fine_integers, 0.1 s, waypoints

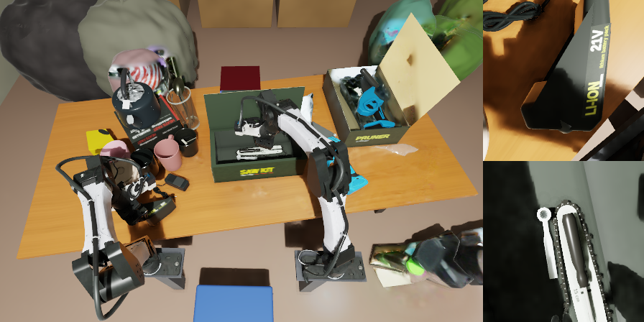R 419 -55 111, 15 32 -93, 98 -14 11, 0. L 149 342 128, 13 -13 -98, -70 -71 1, 91. Camera -190 -26 978, 52 3 -85, 2 -100 -2
41921,-5480,11143,-22082,-19637,-4980,0,14866,34189,12839,28306,-11530,2548,9066

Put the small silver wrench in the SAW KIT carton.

40619,-4971,6324,-21673,-19093,-4046,0,14944,34203,12777,28278,-11673,2606,9144
